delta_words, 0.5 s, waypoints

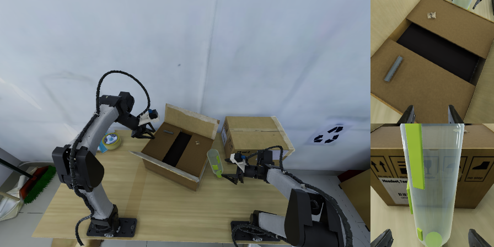R 216 697 348, -86 38 33, 37 1 93, 84. L -140 562 447, 69 72 2, 9 -6 -99, 39. Camera 810, 2 74 68, 100 -2 0

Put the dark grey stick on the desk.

R left 36 down 25 away 18 tipaway 5 tipleft 12 close 1 L right 0 open 1
